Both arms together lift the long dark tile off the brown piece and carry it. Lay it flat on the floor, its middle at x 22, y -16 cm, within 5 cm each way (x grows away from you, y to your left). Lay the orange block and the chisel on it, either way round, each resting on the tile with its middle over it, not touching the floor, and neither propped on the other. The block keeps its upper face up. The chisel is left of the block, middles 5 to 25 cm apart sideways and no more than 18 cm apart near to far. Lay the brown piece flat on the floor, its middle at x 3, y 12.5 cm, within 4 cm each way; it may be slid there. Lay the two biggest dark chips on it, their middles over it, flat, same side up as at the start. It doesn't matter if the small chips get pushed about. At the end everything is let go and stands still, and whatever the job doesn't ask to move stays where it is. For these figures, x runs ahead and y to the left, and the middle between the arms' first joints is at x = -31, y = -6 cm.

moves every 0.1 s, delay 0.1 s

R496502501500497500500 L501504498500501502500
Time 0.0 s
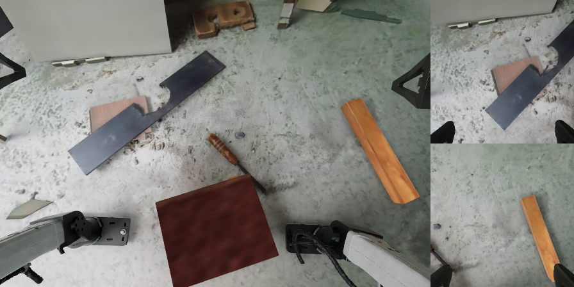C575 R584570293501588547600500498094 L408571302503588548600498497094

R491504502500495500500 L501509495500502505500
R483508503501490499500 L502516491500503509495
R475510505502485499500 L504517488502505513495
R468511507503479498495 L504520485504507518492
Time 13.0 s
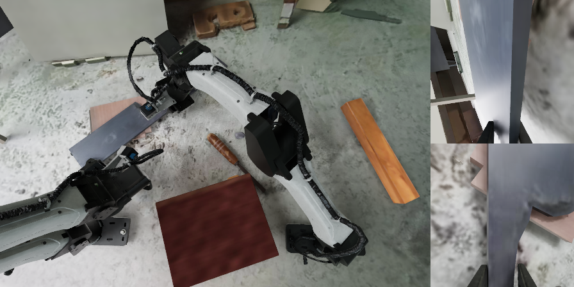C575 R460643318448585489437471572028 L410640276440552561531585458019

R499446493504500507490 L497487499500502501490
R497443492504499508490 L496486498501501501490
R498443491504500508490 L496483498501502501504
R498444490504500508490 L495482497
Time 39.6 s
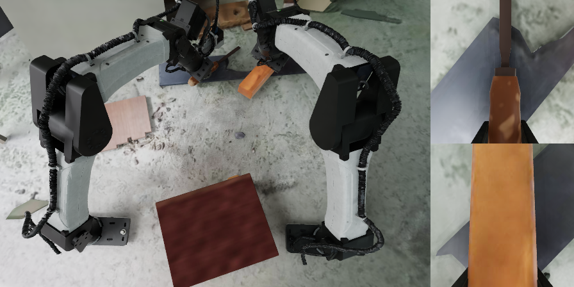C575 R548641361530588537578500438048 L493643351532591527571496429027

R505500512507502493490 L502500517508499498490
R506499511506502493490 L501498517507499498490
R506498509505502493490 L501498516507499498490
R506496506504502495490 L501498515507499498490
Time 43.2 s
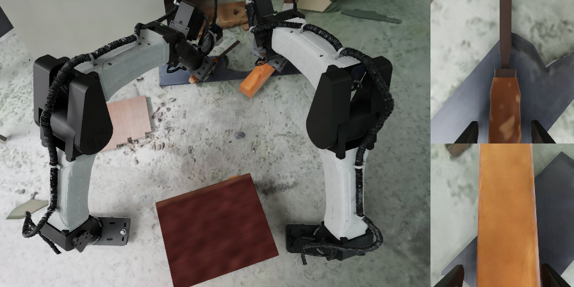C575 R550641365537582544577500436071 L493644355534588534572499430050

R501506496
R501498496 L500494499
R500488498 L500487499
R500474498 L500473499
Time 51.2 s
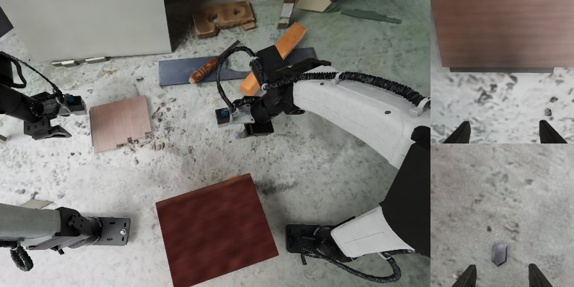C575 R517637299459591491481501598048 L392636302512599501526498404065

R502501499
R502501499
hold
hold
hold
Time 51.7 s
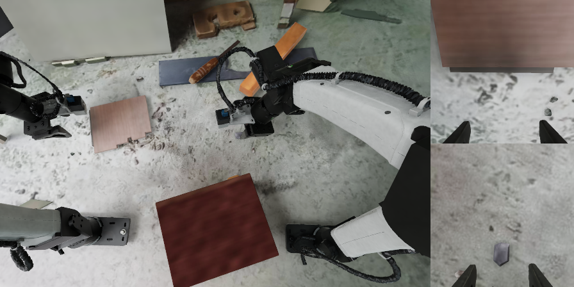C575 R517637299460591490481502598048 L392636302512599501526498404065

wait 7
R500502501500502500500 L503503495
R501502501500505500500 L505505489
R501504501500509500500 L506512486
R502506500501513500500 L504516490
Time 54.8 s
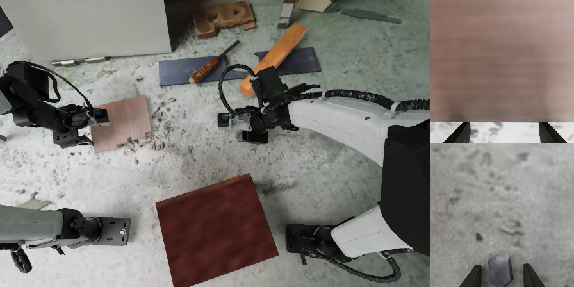C575 R518648299459591499500501600037 L401646299507600502525500403065

R501501497499499499493 L538507508499498494500
R501501497499499499493 L546507510500498491500
R501501498499499500493 L550507510500498489500
R501501498499499500493 L552507510501498488500
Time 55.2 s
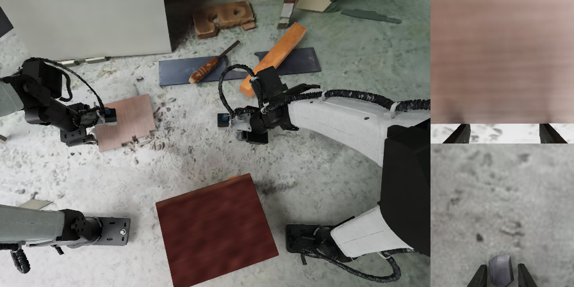C575 R518648299458591499500501600027 L405646300501600501525501403065

R501501498499499499493 L552507510500499489500
R501501498499500499493 L553506510500499489500
R501501498499500499493 L555506510500499488500
R501501498499500499495 L554506511500500488500
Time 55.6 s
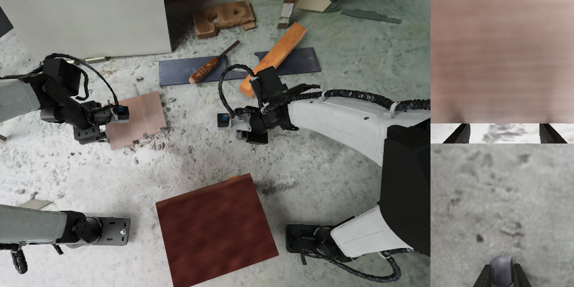C575 R518648299458591499500501600021 L415646301500600502527502404065

R502501498500500499495 L546506510499500488500
R501501498500500499506 L543506510499500488500
R501501498 L542506511499501488500
R501501498 L543506511499501487500
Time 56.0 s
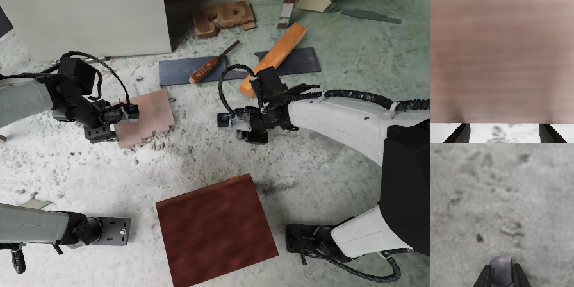C575 R518648299458591499500501600021 L420646302500600502528502404065

R502501498 L542506510499502488500
R501501498 L540506510500502487500
R502501498 L540506510500502487500
R502501498 L540506511500502487500
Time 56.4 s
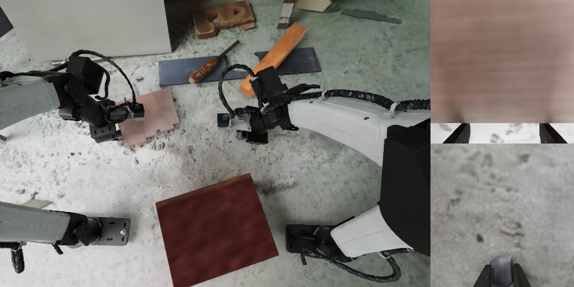C575 R518648299458591499500501600021 L423646302499600501529501404065

R501501498 L541506511500503487500
R501501498 L540506511500503487500
R501501498 L537506511500503487500
R501501498 L535506511500503487500
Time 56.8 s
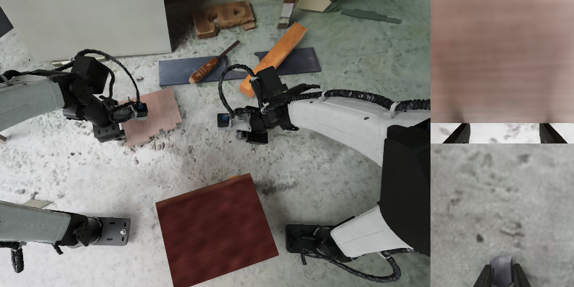C575 R518648299458591499500501600021 L426646302499600501530501405065

R502501498 L533506510500504487500
R502501498 L533506510500504487500
R501501498 L533506510500504487500
R501501498 L533506510500504487500
R502501498 L533506511500504487500
R501501498 L533506511500504487500
R501501498 L533506510500504487500
R502501498 L533506510500504487500
R502501498 L533506510500504487500
R501501498 L533506511500504487500
R501494498 L526505509500504487500
R501487498 L519504507500504487500
R501474499 L508502503500504487500
R500460499 L498499500500504488500
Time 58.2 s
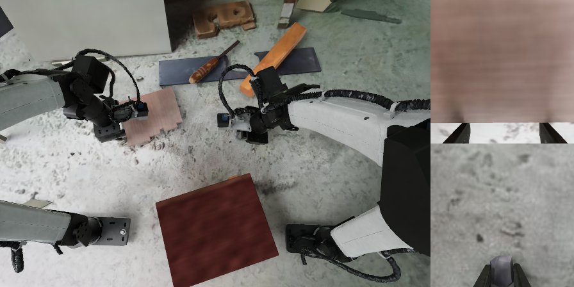C575 R518648299459591499500501600021 L426646302501600501530500405065

R493453501 L492494498501504490500
R484447507503500502500 L488488497501503494500
R470453510504501503500 L491476498501503496500
R462463510503502503500 L496469496500503497500
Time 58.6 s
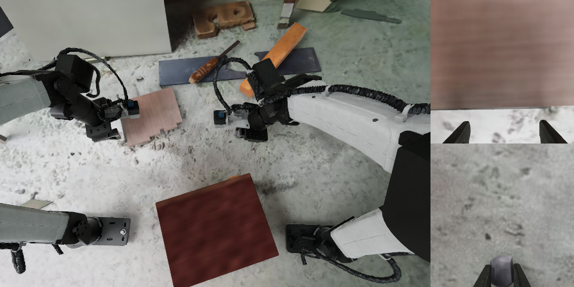C575 R515641298461592496498503600021 L422644303508600503529500404065

R471472507502503502500 L500474496498503497500
R470481508500504501500 L502476503499502497500
R468489509499505500500 L503480507498502498500
R461490512499504500500 L504480509498501498500
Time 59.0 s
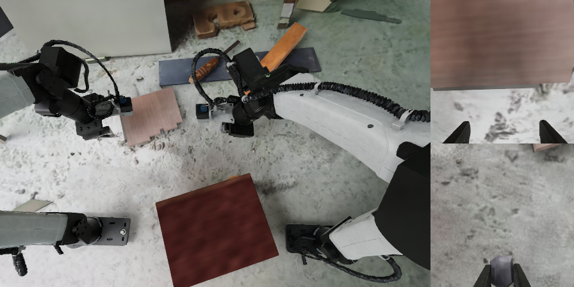C575 R504636300460592498498501600021 L421637303509599504527501404065

R455488512500504501500 L507484516497500498500
R455485514500504502500 L509491520496499499500
R456486514500505502500 L511498523495497499500
R470487511500505501500 L510503514495497499500
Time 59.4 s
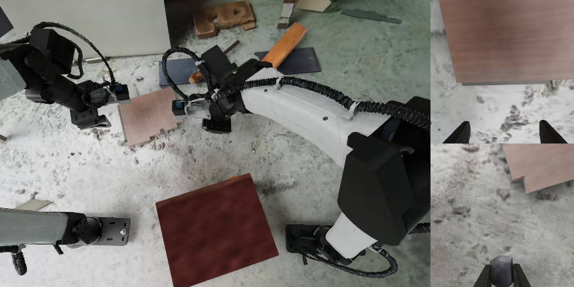C575 R491635303460592498498501600021 L422632309509599506528503404065

R471488510500505501500 L512503519495496499495
R468487510500504500500 L513503527495496499495
R458487513501504501500 L516503538496495500495
R468487509501503501500 L513505526496496500500
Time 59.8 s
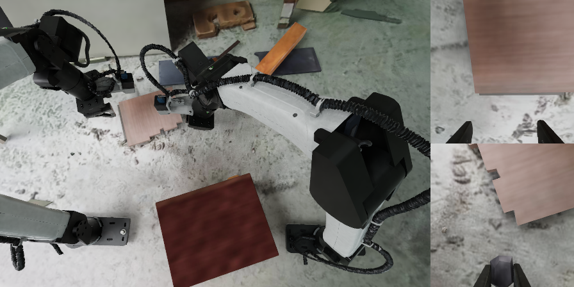C575 R478635306460592499500501600021 L425632319510599506530503405060

R470488507500504501500 L513505524495495500494
R470488509499504500500 L513505528494495501495
R461488514500504501500 L515505539495494501500
R461491511500504501500 L516507540495494501495
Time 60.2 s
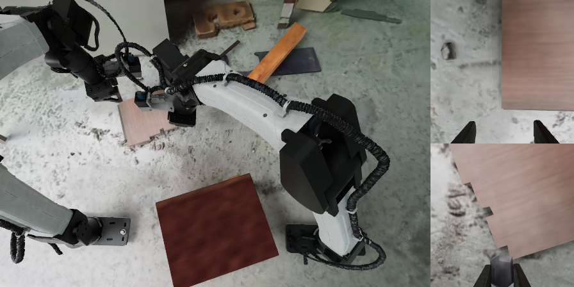C575 R466634309460592500501501600020 L429631331510599507533503406054

R467494506499504500500 L515508536494494502495
R475496504499504499500 L512509532493494502500
R483501505499503499500 L511512526493494502500
R490504504499503500500 L509515517492495503500
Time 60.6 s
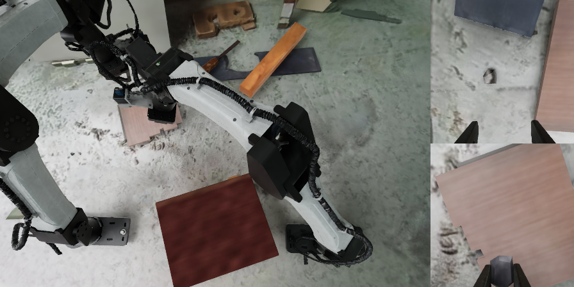C575 R456635310460592500502501600020 L433631343510599508537504407049

R493505504 L507517511492496503500
R494501504 L506516507493497503500
R494499505 L504519503493497502500
R494497505502502502500 L503520500494498502500
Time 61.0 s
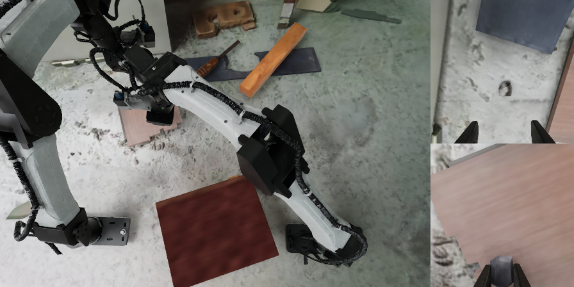C575 R455641309462593498503503600020 L435632350509599506539502408049

R494495506502501503500 L503521500494498502500
R494497506502501503500 L503521501495499502500
R494500506502501503500 L503518501496499502500
R494502506502501503500 L503516500496499502500
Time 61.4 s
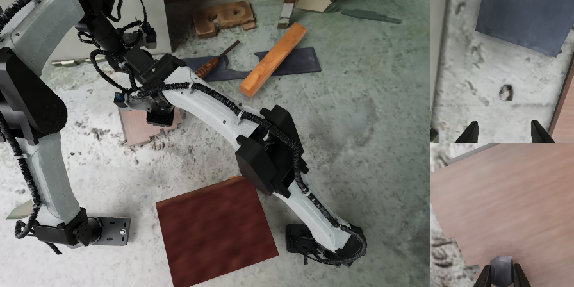C575 R455641309463593498503503600020 L435634350509600505540501408049

R494505506502501503500 L503513500497499502500
R494503506502501503500 L503513500497499502500
R494500506502501503500 L503513500497499501500
R494498507502501503500 L503513500497499501500
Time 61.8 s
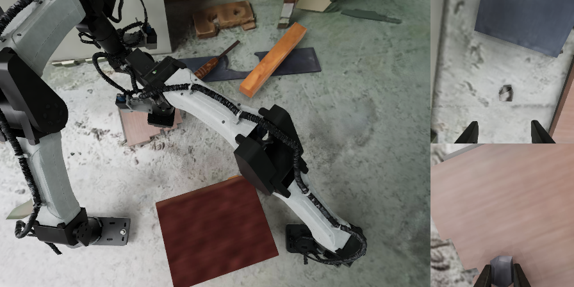C575 R455643309463593498503504600020 L435635350508600504540500409049

R494497506502501503500 L503512500497499501500
R494497506502501503500 L502507499
R494496506503501503500 L500502499
R494496506502501503500 L499498499
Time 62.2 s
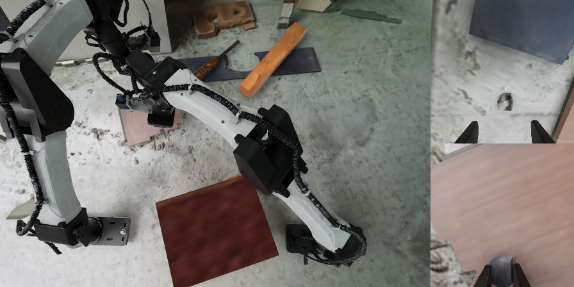C575 R455643309462593499503503600020 L436638350508600502541499409049

R496496505502501502500 L499498499
R498497503
R498497502
R499498501
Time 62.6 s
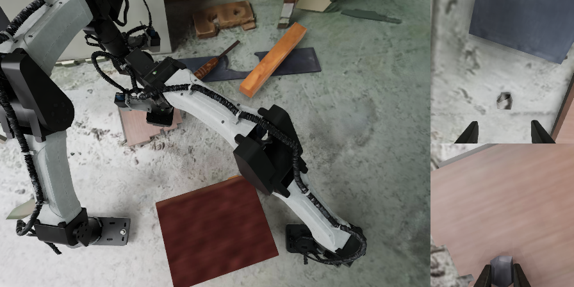C575 R454643310461592500504502600020 L436638350507600502541499409049

R499498501
R500498500
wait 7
R500500500 L499507500
R500501500 L498514500500501500500
L498524500
